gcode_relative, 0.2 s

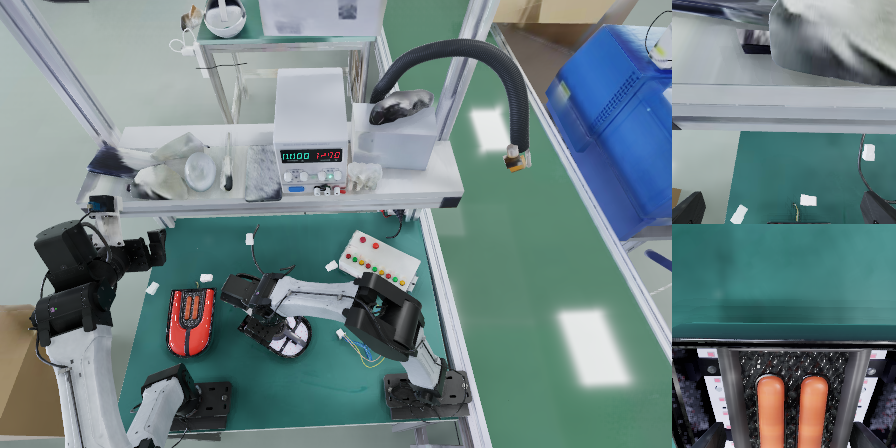R 165 92 48, 9 13 -99, 85 -53 1, 74. L 273 326 315, 84 1 -55, 2 -100 0, 95. Camera -111 -50 945, 53 -3 -85, -5 -100 1

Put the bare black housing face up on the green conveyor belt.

T1 G91 G1 X0.1 Y2.3 Z1.1 A0.7 B0.1 C0.0 S73.9
